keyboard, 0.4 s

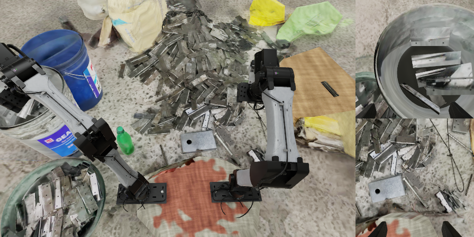R 262 598 476, 5 89 45, 99 0 -12, 61. L -547 526 423, -69 70 17, 24 1 97, 80. Camera 1030, -1 84 54, 100 1 0

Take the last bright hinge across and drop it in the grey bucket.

L> a1 f2
